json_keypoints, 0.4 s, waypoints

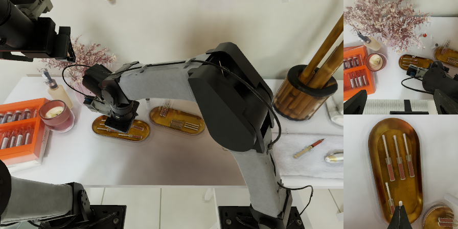R 278 161 67, 28 19 -94, 93 -31 22, 2. L 271 273 320, 47 1 -88, 0 -100 -1, 92. Camera -89 7 573, 62 0 -78, 1 -100 1
{"right": {"points": [244.0, 137.9, 179.5, 267.6, 164.1, 64.2, 288.4, 157.2, 69.1]}, "left": {"points": [214.5, 272.3, 426.2, 271.1, 217.0, 319.9, 270.9, 329.1, 320.6]}}

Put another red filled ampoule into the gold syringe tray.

{"right": {"points": [253.1, 141.3, 147.9, 267.5, 168.8, 31.6, 287.0, 166.5, 35.2]}, "left": {"points": [214.5, 272.3, 426.3, 271.2, 216.9, 320.1, 270.9, 329.1, 320.8]}}
